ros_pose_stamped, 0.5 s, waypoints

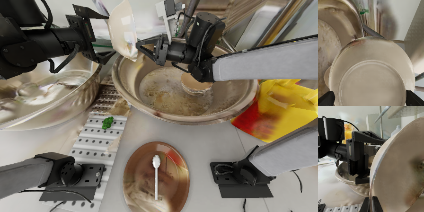R 327 54 324, 14 98 12, 99 -12 -12, 5. L 371 164 333, 79 -59 -17, 15 -8 99, 92. Camera -17 -2 462, 60 -1 -80, -1 -100 1
right_pose: {position: {x: 0.3267, y: 0.0542, z: 0.3242}, orientation: {x: -0.525, y: -0.404, z: -0.535, w: 0.525}}
right_gripper: {position: 0.0049}
left_pose: {position: {x: 0.3708, y: 0.1638, z: 0.3334}, orientation: {x: 0.678, y: 0.351, z: 0.281, w: 0.581}}
left_gripper: {position: 0.0920}

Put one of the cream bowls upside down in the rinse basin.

right_pose: {position: {x: 0.3240, y: 0.0549, z: 0.3250}, orientation: {x: -0.521, y: -0.405, z: -0.537, w: 0.525}}
right_gripper: {position: 0.0000}
left_pose: {position: {x: 0.3723, y: 0.1641, z: 0.3390}, orientation: {x: 0.675, y: 0.351, z: 0.281, w: 0.585}}
